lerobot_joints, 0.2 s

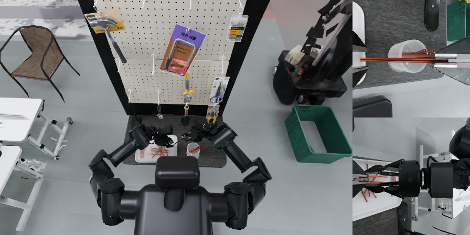R joints -33 -36 43 -100 -20 31 59, 460 -32 252, 2 83 -56, 100 -2 0, 4. L joints -40 34 -58 -92 8 33 -58, 462 47 161, -1 -61 -79, -100 2 0, 23. Camera -160 -28 1394, 56 3 -83, 3 -100 -2
{"right_j1.pos": -32.6, "right_j2.pos": -36.4, "right_j3.pos": 42.7, "right_j4.pos": -99.7, "right_j5.pos": -20.4, "right_j6.pos": 30.6, "right_j7.pos": 58.6, "right_grip.pos": 3, "left_j1.pos": -39.6, "left_j2.pos": 34.2, "left_j3.pos": -57.6, "left_j4.pos": -91.6, "left_j5.pos": 8.4, "left_j6.pos": 32.9, "left_j7.pos": -57.8, "left_grip.pos": 22}

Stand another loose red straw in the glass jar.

{"right_j1.pos": -31.5, "right_j2.pos": -38.7, "right_j3.pos": 41.8, "right_j4.pos": -98.6, "right_j5.pos": -20.8, "right_j6.pos": 27.5, "right_j7.pos": 60.1, "right_grip.pos": 0, "left_j1.pos": -39.4, "left_j2.pos": 34.2, "left_j3.pos": -57.4, "left_j4.pos": -92.3, "left_j5.pos": 8.8, "left_j6.pos": 33.2, "left_j7.pos": -57.8, "left_grip.pos": 22}
